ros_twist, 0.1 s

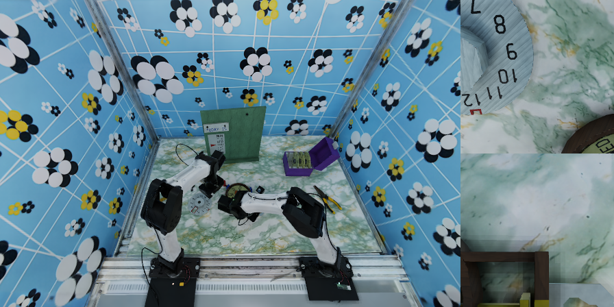R 248 -34 24, 45 -39 -80, -65 -76 0, 15. L 299 161 81, 0 -1 -100, 77 -64 1, 53. Camera -129 66 893, 64 1 -77, 0 -100 -2

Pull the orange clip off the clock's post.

right_twist: {linear: {x: 0.000, y: 0.000, z: 0.000}, angular: {x: 0.00, y: 0.00, z: 0.00}}
right_gripper: {position: 0.000}
left_twist: {linear: {x: 0.078, y: -0.114, z: 0.003}, angular: {x: 0.02, y: -0.03, z: -0.06}}
left_gripper: {position: 0.049}
